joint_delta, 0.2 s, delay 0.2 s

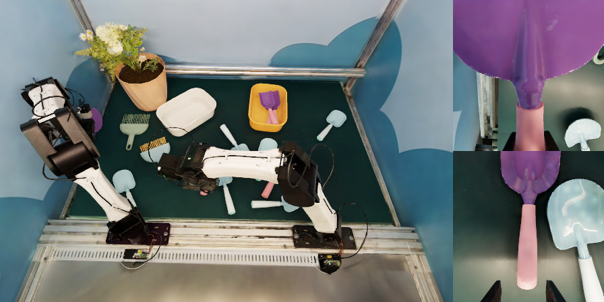R joints 77 123 103 -65 18 76, 161 103 76, 33 -1 -95, -3 -100 0, 39. L joints 38 109 94 -75 0 28, 284 517 113, -1 0 -100, 14 -99 0, 22. Camera -189 27 820, 54 -1 -84, 2 -100 2

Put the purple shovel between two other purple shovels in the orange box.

R498507490513507502501 L500500500500500500487
